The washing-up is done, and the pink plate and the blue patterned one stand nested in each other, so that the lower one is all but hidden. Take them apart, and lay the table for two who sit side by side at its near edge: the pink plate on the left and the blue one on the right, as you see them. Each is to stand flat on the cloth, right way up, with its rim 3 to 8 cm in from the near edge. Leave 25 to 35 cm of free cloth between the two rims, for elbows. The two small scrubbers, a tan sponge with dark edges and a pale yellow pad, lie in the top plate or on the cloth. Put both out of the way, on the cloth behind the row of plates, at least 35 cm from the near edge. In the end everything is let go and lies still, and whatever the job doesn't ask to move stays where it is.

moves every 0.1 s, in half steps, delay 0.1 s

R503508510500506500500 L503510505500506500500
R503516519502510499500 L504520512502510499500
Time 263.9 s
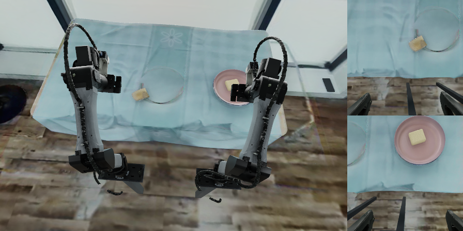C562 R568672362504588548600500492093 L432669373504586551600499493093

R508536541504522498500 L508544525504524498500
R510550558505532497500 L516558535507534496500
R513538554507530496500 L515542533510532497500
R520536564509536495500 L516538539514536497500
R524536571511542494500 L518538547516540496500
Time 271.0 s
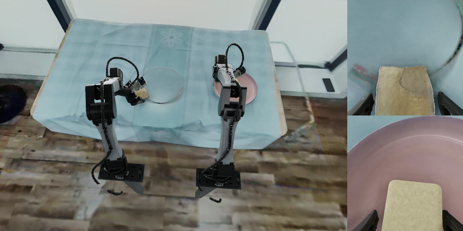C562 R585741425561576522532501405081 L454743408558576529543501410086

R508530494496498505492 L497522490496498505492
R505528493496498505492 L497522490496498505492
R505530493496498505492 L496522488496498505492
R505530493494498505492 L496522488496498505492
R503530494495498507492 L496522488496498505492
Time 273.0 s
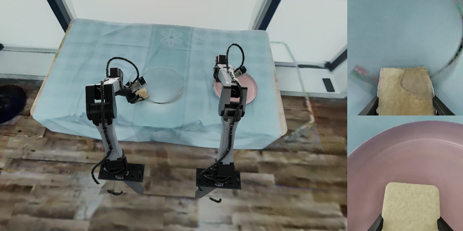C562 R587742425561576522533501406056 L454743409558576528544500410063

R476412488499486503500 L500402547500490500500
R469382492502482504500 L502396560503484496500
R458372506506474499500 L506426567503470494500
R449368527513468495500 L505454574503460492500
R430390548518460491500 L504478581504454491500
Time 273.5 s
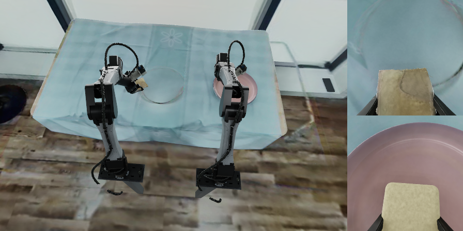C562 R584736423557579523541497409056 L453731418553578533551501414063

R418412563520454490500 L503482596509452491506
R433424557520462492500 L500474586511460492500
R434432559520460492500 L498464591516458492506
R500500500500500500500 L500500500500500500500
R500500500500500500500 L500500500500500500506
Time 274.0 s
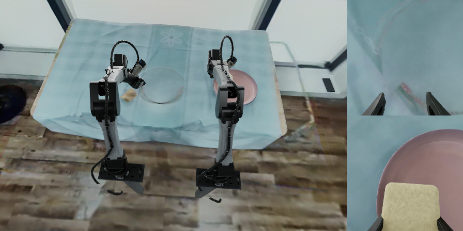C562 R572732432552577538560499420056 L454735428545578543570498429056

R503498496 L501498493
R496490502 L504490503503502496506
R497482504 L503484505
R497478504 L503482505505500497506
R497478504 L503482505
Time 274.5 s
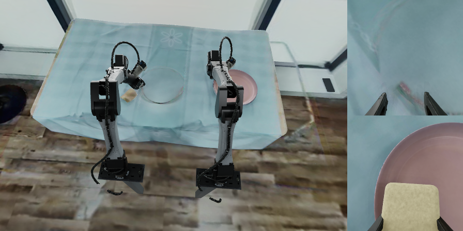C562 R571734431551578536561497420056 L454737427545580540569497428050

R497478504 L503482505505500497506
R499478503 L501482506
R497478504 L501480506505502497506
R499478503 L501480506505502497500
R499478503 L504480507505500497506
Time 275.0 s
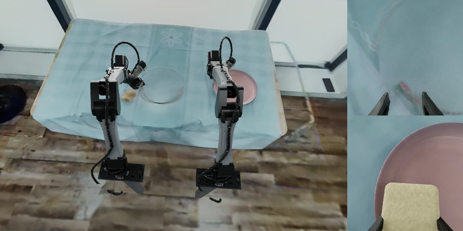C562 R571734431551578536561497420055 L454737427545580540570497428045

R499478503 L504480507505502497500
R499478503 L502480508505500497506
R499478503 L502480508505500497500
R501478502 L502480508505500497506
R501478502 L502480508505502497500
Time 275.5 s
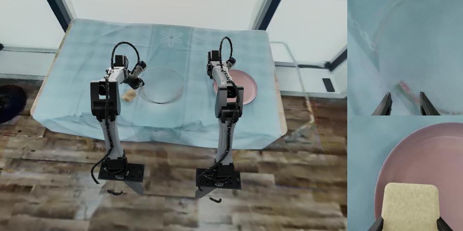C562 R571734431551578536561497420055 L454737427544580540570497428039

R501480502 L502480508505502497506
R501480502 L502480508505502497500
R504480503 L504480507507502496506
R504480503 L504480507507502496500
R504480503 L505480509507502496506
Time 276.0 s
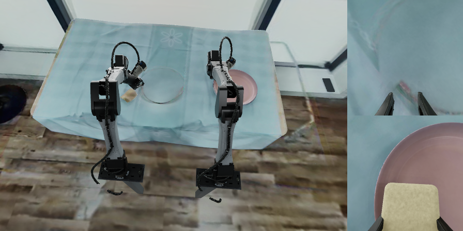C562 R571734431551578536561497420055 L454738427544580540570497428033

R504480503 L505480509507502496500
R504480503 L505480509507502496506
R501478502 L505480509507502496500
R501480502 L505480509507502496506
R501480502 L505480509507502496500
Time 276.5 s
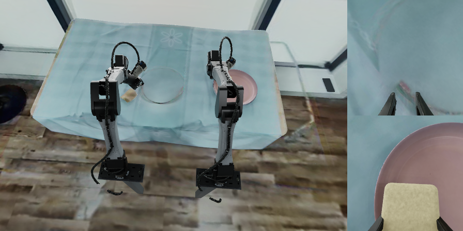C562 R571734431551578536561497420055 L454737427544580540570497428028

R504480503 L505482506505502497506
R504480503 L505482504
R504480503 L503484505504500498506
R501480502 L500484504
R501480502 L500484504504500500506
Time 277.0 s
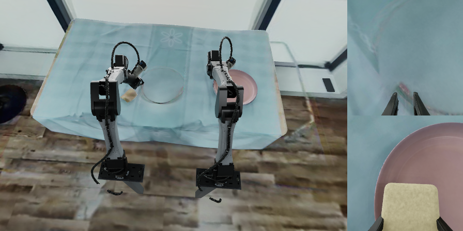C562 R571734431551578536561497420055 L454737427546579540569497428022

R501480502 L500484504
R504480503 L500486504504500500506
R504480503 L500486504
R504480503 L500486504502500499506
R503480501 L501486502
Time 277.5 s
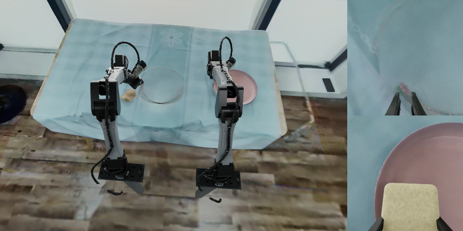C562 R571734431551578536560497420055 L454737427546579541569497428017

R504480503 L501486502502500499506
R501480502 L501486502
R501482502 L501486502503500501506
R501482502 L499486503
R501482502 L499486503503500501506
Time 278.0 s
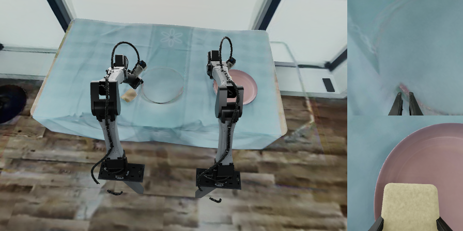C562 R572734431551578536560497420055 L454737427546579541569497428011

R501482502 L499486503
R501482502 L499486503503500501506
R501482502 L499486503
R501486502 L499486503503500501506
R503492501 L499486503
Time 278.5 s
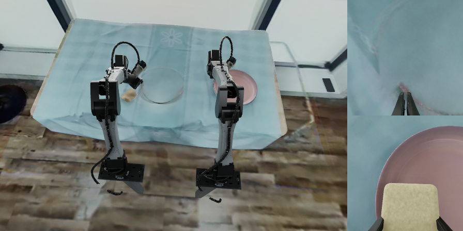C562 R572733431552577537560498420055 L454737427546579541569497428005

L499486503503500501506
L499486503
L499486503503500501506
L499488503
R498502501500500500506 L499488503503500501506
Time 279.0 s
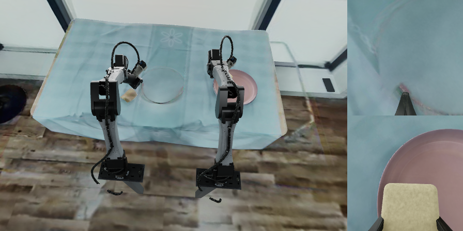C562 R572732431552577537560498420055 L454737427546579541569497428000

L499488503
R496486505 L491476496503500501540
R493470508 L485464488503500501540
R481446519502494499500 L469442467503500501540
R469438527501488497500 L451428449502500499526
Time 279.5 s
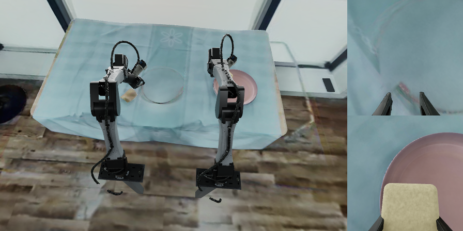C562 R572728432552576538560500420054 L454734427546579541569498427043

R460464528500478496500 L437446431499500498537
R458494527497470495500 L435474419496500497525
R460522523494466492500 L448504417492502497511
R459524530497462495500 L452520417492504497510
R454518537503456494500 L451520419496506497509
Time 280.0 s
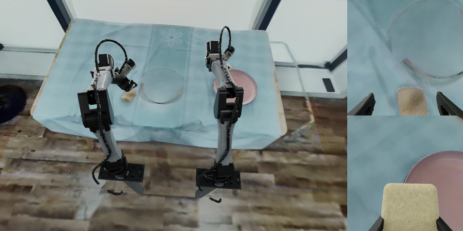C562 R567720438550573546568501426054 L441722416545577546570501429086

R451510541507456496500 L455518427498506496505
R444502549512450496500 L461514439501506497500
R438496559515444494500 L473512449501506497500
R432498565517438493500 L489512461498506496500
R429498567519436493500 L499512471498506496500
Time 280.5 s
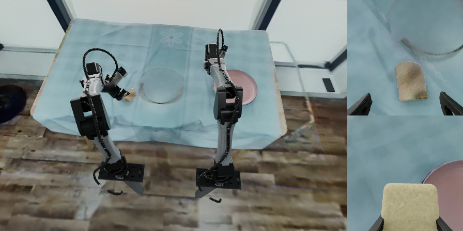C562 R561722443540570559583499445054 L432724406545576546570502428092

R424508571519438493500 L504512482495504496500
R419518574517442493500 L507512483495502496500
R421544573513456495500 L505512484495502496500
R422574570505466497500 L505512484495500496500
R430596564502476499500 L505512484495500496500
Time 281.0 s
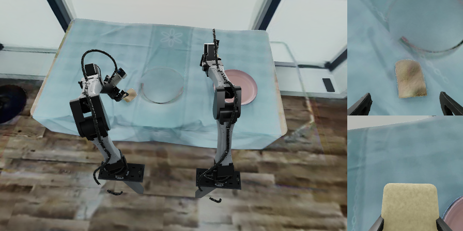C562 R552720454524561575595501469054 L432723405546576546568503427092

R448588543497482499500 L505512484494500497500
R462580531498486501500 L504512487495500496500
R473564530498490501500 L504510487495500496500
R475560534501490502500 L504510487495500496500
R473564530501490502500 L504512487495500496500
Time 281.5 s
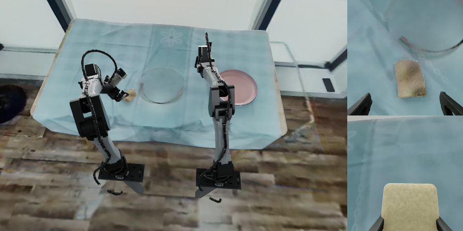C562 R546729460520561576597500474054 L432724405546576546568503427092

R473572521496490502500 L504512487495500496500
R473572518496490502500 L504512487495500496500
R475566517498490501500 L504512487495500496500
R476564515498492501500 L504512487495500496500
R477562516498492501500 L502508487
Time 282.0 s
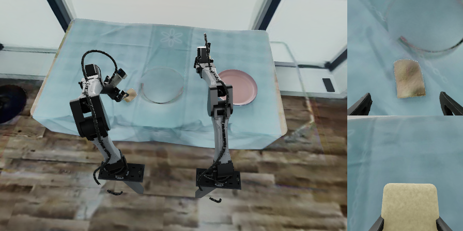C562 R546733462520561577597500475054 L432724404546576545568502427092

R478564514498492501500 L501504493
R480560513498492501500 L498502496
R480554510496492502500
R480552508496492502500
R480552508496492502500
